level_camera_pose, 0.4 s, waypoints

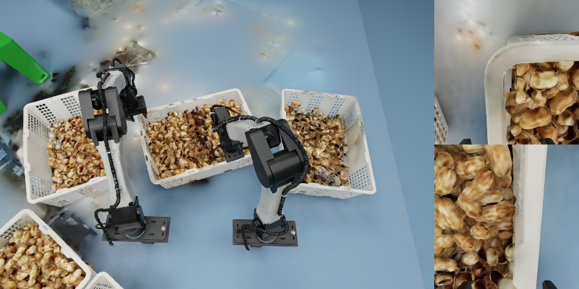R 81 874 454, 12 98 17, 31 13 -94, 49. L -302 880 618, 11 99 3, 95 -11 30, 49. Camera 1075, 2 87 49, 100 -2 0
R520719363512598517531513406049 L424720404511599503595489530049

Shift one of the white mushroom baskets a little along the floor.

R521719362513598515531510406048 L425720404511599502595489530049
